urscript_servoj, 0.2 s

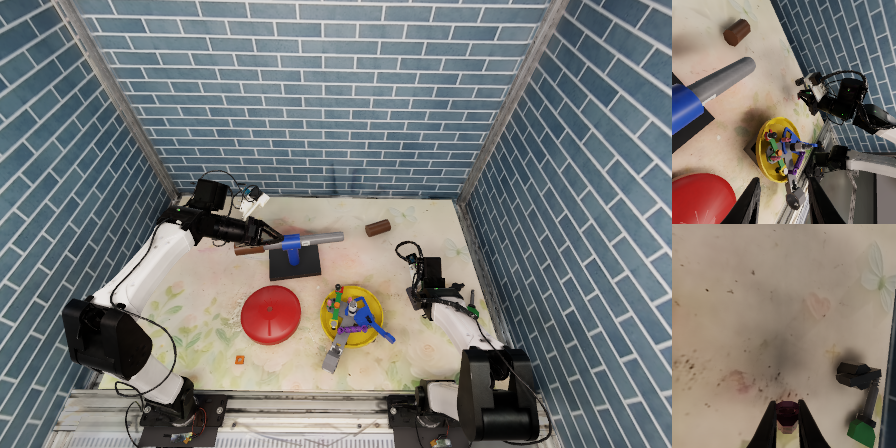R joints 1 75 36 -19 15 -22, 305 -344 66, 51 -25 -82, 20 -90 40, 15. L joints -13 94 88 -49 55 -10, 343 84 272, 13 -87 -48, -43 -48 76, 33. Camera -108 -59 899, 63 -1 -78, 0 -100 2
servoj([0.0180, 1.3040, 0.6326, -0.3383, 0.2551, -0.3803]) # right
rq_move(215) # right
servoj([-0.2234, 1.6395, 1.5350, -0.8635, 0.9615, -0.1734]) # left
rq_move(164) # left

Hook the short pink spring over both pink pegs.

servoj([0.0952, 1.3241, 0.5887, -0.0982, 0.2270, -0.1148]) # right
rq_move(255) # right
servoj([-0.2830, 1.7603, 1.6773, -1.0368, 1.1272, -0.2604]) # left
rq_move(160) # left
